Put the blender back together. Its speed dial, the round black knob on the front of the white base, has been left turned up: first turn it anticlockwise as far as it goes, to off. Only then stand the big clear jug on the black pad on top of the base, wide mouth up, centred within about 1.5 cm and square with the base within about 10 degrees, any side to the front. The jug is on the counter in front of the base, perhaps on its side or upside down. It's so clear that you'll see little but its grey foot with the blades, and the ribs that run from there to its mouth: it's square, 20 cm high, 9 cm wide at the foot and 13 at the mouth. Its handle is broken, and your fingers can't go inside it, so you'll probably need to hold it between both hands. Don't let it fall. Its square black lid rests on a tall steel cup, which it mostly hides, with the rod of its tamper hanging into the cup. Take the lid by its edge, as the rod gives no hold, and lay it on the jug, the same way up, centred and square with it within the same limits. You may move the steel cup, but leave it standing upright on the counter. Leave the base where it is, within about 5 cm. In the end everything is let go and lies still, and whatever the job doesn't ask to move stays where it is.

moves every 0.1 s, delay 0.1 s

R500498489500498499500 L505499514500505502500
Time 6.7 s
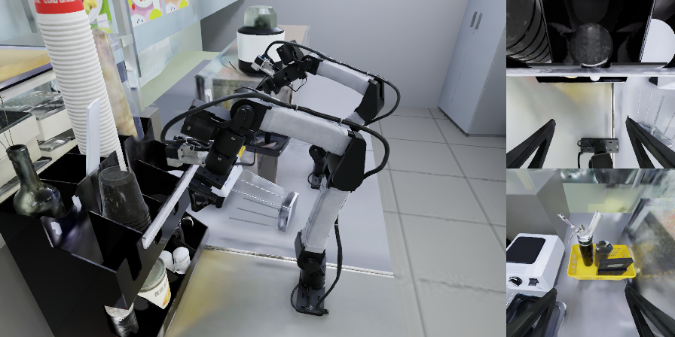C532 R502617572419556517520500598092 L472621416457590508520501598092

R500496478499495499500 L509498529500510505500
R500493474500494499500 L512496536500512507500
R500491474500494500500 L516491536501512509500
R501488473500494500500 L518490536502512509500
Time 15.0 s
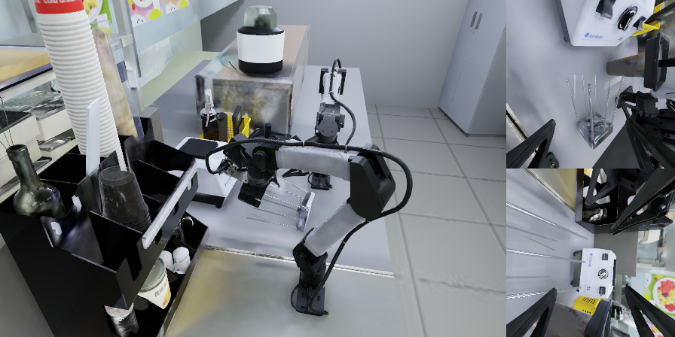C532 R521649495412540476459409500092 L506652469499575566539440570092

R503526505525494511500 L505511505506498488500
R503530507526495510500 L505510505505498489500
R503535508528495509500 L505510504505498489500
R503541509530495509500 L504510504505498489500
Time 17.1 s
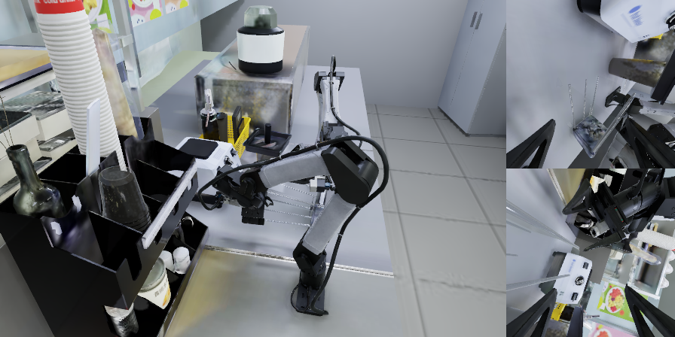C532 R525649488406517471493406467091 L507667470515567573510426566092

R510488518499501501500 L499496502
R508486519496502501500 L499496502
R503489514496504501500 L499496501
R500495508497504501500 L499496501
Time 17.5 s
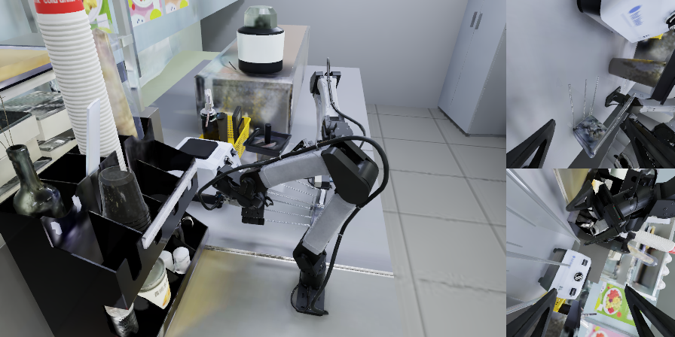C532 R528646491407518469494407464091 L507667470515567573510426566092

R498498505497504501500 L499496502
R498500505498503501500 L499496502
R498500505499503501500 L499496501
R498501506500503501500 L499496501
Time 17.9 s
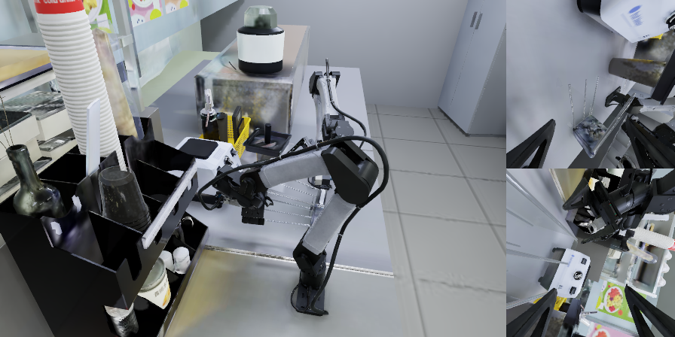C532 R528645492406517469494406467091 L507667470515567573510426566092

R498501506500503501500 L499496501
R498501506500503501500 L499496502
R498502505500503501500 L499496502
R498502505500503501500 L499496502
R498502506500503501500 L499496501
R498502506500503501500 L499496501
R498502506500503501500 L499496501
R498502506500503501500 L499496501
R498502505500503501500 L499497502500500500500
R498502505 L500498504497498497500
R499503504 L500501506493496492500
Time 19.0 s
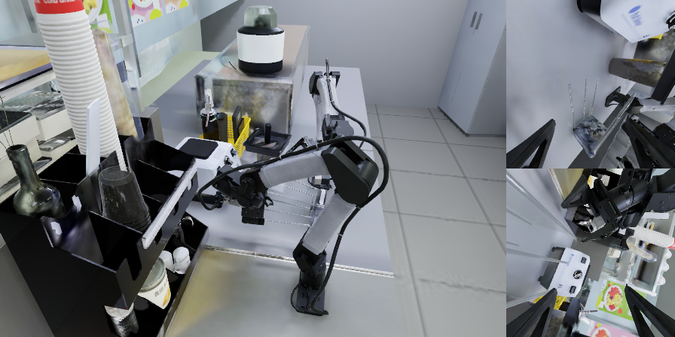C532 R528645492406516470494406467091 L507667470515567573509426566092

R499503503 L500503510487493488500
R499503503 L500506511482490484500
R499503503 L500507512478486483500
R499503503 L500509512476484484500
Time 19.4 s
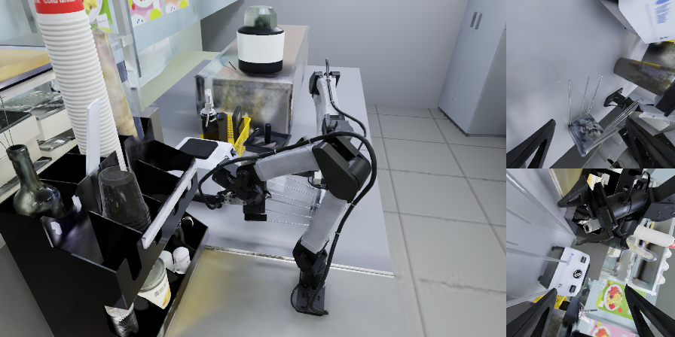C532 R528644492406516471494406467091 L509669473522575563494437577092

R499503503 L500510512475482486500
R499503503 L500510510476482488500
R499504503 L499509509477482491500
R499504502 L498507507481485494500
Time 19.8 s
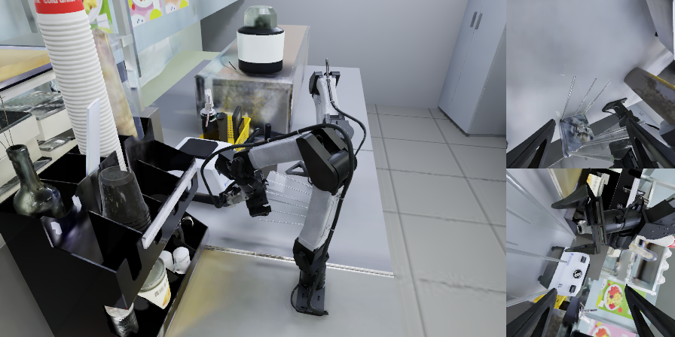C532 R528644492406516471494406468091 L510671477526583549478456587092

R500504502 L497505505486488496500
R500504502 L497503502491492498500
R500504502 L497501501495495500500
R500504502 L498500501497497500500
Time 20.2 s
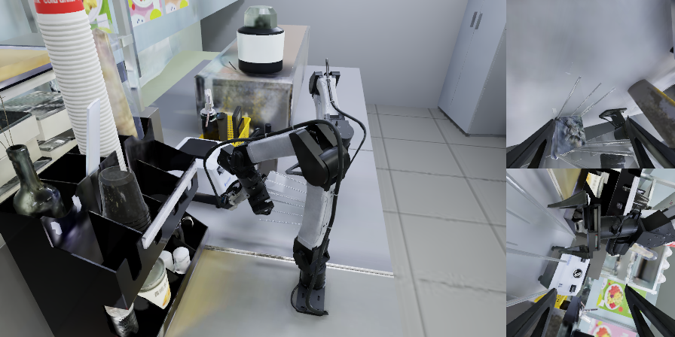C532 R528644493406516471494405468091 L511673478526588541467468589092

R500504501 L498500501
R500504501 L499499502
R500504501 L499499502
R500504501 L499499502
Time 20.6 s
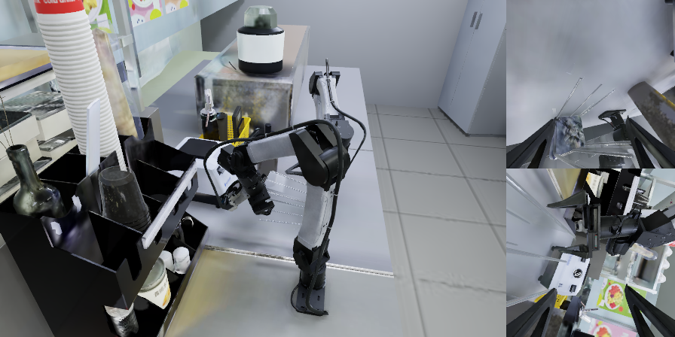C532 R528644493405516471494405469091 L510673478525588540465469589092

R500504501 L499499502
R500504501 L499499502
R500504501
R500504501
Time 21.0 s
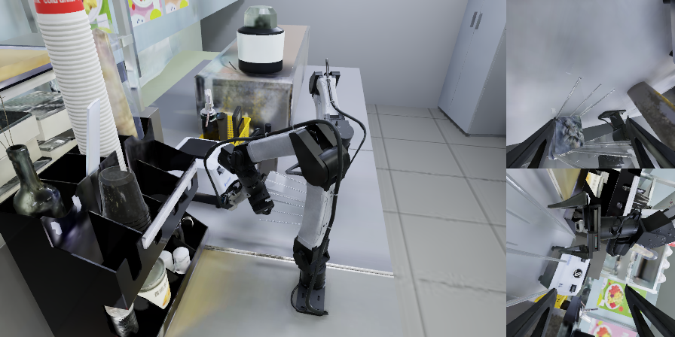C532 R528644493405516471494405469091 L510673478525588540465470589092

R500503501
hold
hold
hold
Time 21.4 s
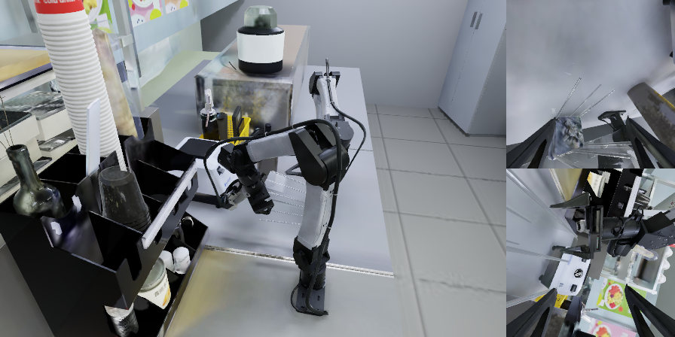C532 R528645493405516472494406468091 L510673478525589539465470589092

hold
R500493504503495498500
R500485508505490497500
R501486511505486495500
R502492511507483494500
R503505509510482494500
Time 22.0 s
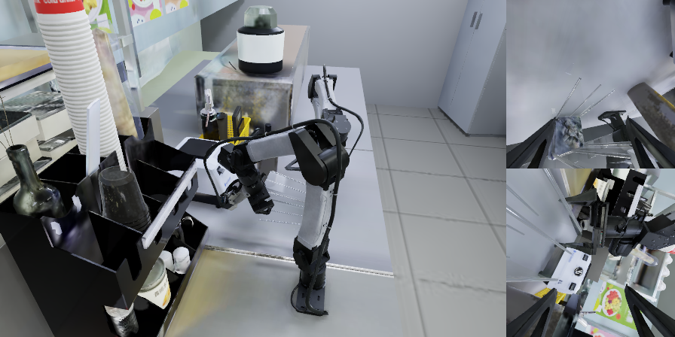C532 R528644498408521466494408460091 L510673478525589539465470589092

R505514507511481493500
R507523503512479493500
R509529501511478493500
R510535496511476493500
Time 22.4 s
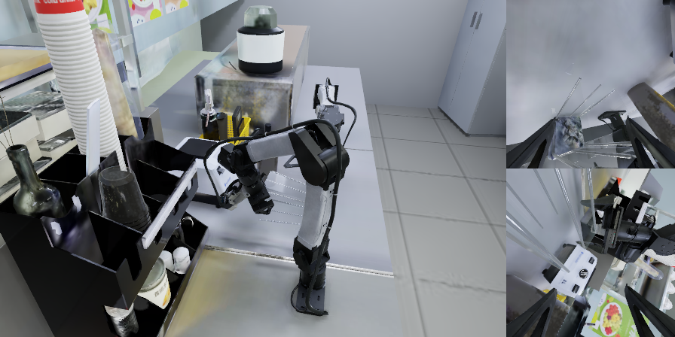C532 R528649504416531456493413451091 L510673478525589539465470589092

R511537493511475493500
R511529491509478494500
R508523487507480496500
R503518487505483497500
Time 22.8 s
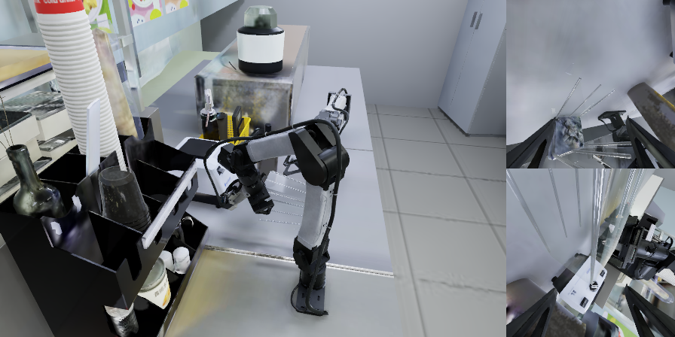C532 R528660506425542449495419441091 L510673478525589539465470589092

R499517488504485498500
R500514489504486499500
R502513489504487499500
R502509490503489499500
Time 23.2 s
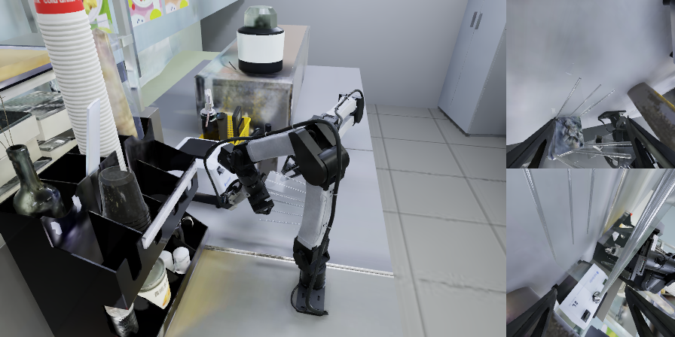C532 R526666505431547445497422437091 L510673478525589539465470589092

R500507492502491500500
R501504494501493500500
R501498495499495501500
R501491495498496502500
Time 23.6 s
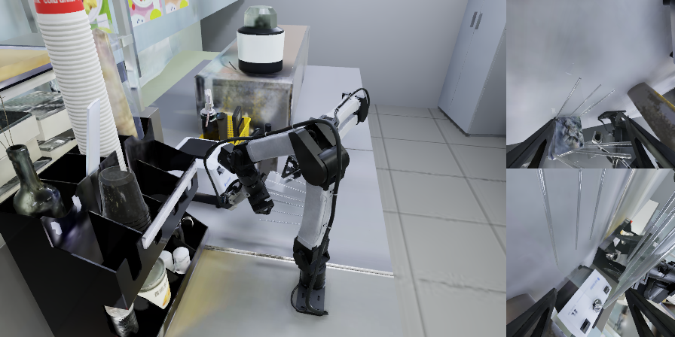C532 R526669503434549442500424436091 L510673478525589539465470589092

R500490496498497502500
R499490496498498502500
R499490496498498503500
R499490497498498502500
R499491497498498502500
R500490496498497502500
R499490496498498503500
R499490496498498503500
R499491497498498502500
R499491497498498502500
R500490496498497502500
R499490496498498502500
R499490497498498502500
R497487489497495504500 L501501508501500501500
R496484482496493505500 L503502516
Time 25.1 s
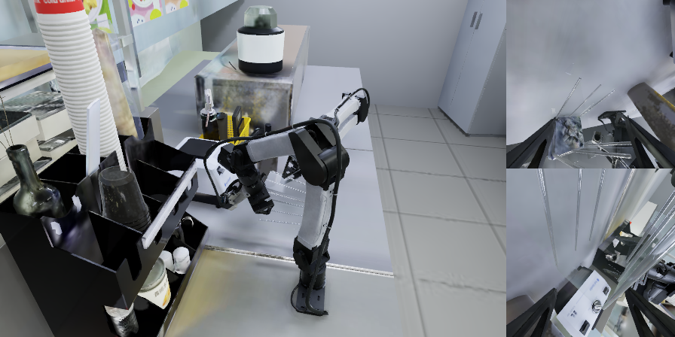C532 R526668503435548441501423436091 L510673478525589539465471589092

R500486478496490504500 L506496524505501499500
R505489476496488503500 L506490528509500498500
R511480475492486502500 L510480529513501495500
R517475474489484501500 L516473528516502492500
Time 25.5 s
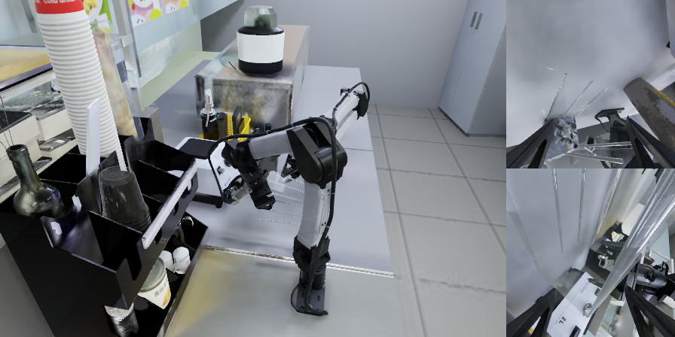C532 R525665498436543437506420440091 L512672484525587542467467588092

R516473479490486502500 L517471524515503492500
R515471481490488503500 L519468522515503492500
R517462480489488505500 L522461523517503493500
R518453480488488506500 L523454523518503493500
